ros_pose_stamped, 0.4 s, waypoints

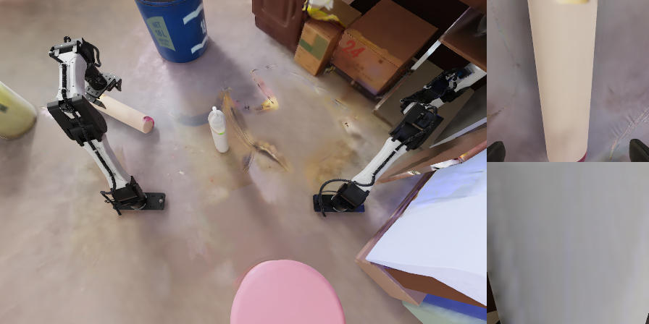R 473 -895 189, 37 -92 13, -93 -37 -1, 68. L 402 531 148, 1 3 -100, 89 -45 -1, 94. Camera -169 -15 974, 34 0 -94, 1 -100 0
right_pose: {position: {x: 0.4729, y: -0.8951, z: 0.1886}, orientation: {x: 0.543, y: -0.373, z: 0.626, w: 0.417}}
right_gripper: {position: 0.0679}
left_pose: {position: {x: 0.4023, y: 0.5311, z: 0.1480}, orientation: {x: -0.852, y: -0.523, z: -0.009, w: 0.009}}
left_gripper: {position: 0.0940}

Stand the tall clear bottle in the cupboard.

right_pose: {position: {x: 0.4776, y: -0.9011, z: 0.1684}, orientation: {x: 0.575, y: -0.380, z: 0.594, w: 0.415}}
right_gripper: {position: 0.0277}
left_pose: {position: {x: 0.4028, y: 0.5307, z: 0.1486}, orientation: {x: -0.852, y: -0.523, z: -0.010, w: 0.008}}
